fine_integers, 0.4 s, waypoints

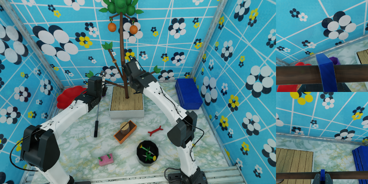R 503 -94 324, 83 -19 -52, -4 -96 29, 6. L 519 168 254, 90 12 -41, -9 -89 -46, 38. Camera -65 -43 839, 65 -4 -76, -7 -100 -1
50299,-9358,32368,25148,1561,13625,574,51883,16775,25404,-23374,4631,-14536,3826

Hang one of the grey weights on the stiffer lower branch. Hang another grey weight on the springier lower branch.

51192,-9391,32615,25141,1559,13669,0,52689,16871,25565,-23322,4686,-14529,0
